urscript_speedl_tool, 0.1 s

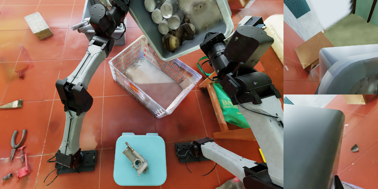R 263 315 359, 8 26 96, 77 60 -22, 16. L -43 310 581, 52 -34 78, 26 -81 -53, 16. Camera 709, 4 93 37, 100 -4 0

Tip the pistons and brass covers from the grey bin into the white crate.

speedl(in_tool([-0.027, -0.005, -0.063, 0.28, 0.46, 0.01]), a=5) # right
rq_move(255) # right
speedl(in_tool([0.061, 0.101, -0.029, -0.56, 0.30, 0.19]), a=5) # left
rq_move(255) # left
